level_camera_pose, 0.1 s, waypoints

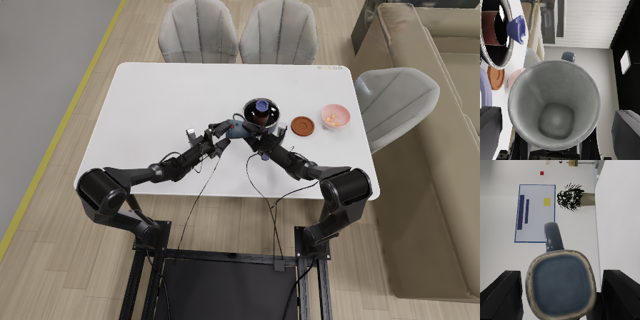R 19 734 516, -75 -1 66, 0 100 0, 57. L -51 730 503, 74 4 67, 4 -100 2, 80. Camera 955, -1 88 48, 100 1 0
R505684379425499566500600500057 L487682376574504567504400502080

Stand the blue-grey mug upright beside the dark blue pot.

R505684379426500567499600500016 L488683378574504567504400502080
